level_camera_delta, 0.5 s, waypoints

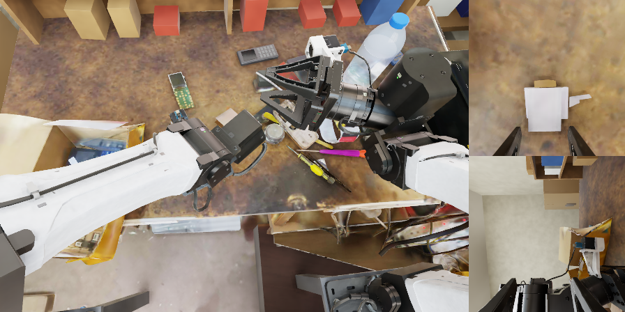R 71 356 255, -97 1 24, 1 100 -2, 57. L -50 567 191, -15 94 29, 90 1 44, 49. Camera 590, 4 93 37, 100 -4 0

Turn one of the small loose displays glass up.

R500500500500500500501 L498513498498500502501
